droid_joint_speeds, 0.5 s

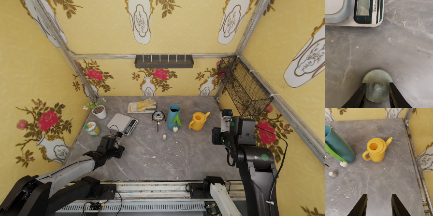R joints -5 46 69 -68 -1 0, 212 -324 293, 70 -6 -71, -8 -100 0, 34. L joints -20 65 18 -8 -1 -1, 242 224 23, 53 -16 -83, -31 -95 -1, 33. Camera -60 -59 800, 64 0 -77, -1 -100 -1

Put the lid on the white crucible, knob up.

[0.00, 0.00, 0.00, 0.00, 0.00, 0.00, 0.62, -0.01, 0.00, 0.00, 0.00, -0.01, 0.00, 0.64]
